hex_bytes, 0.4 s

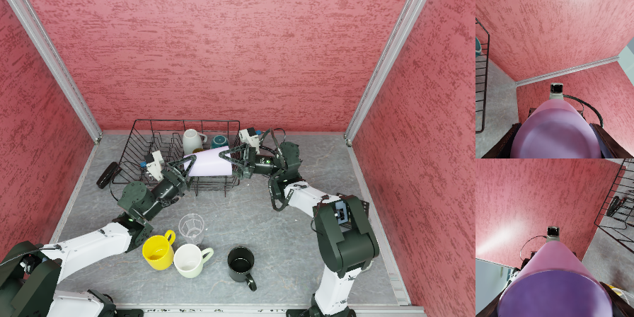R -38 598 478, -99 -9 7, -6 95 30, 84. L -122 597 464, 64 -15 76, 7 -97 -25, 67. Camera 879, 1 78 63, 100 -1 0

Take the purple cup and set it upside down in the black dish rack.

7FB7FF80B7FC8167F70107F27FC802801800807BE1
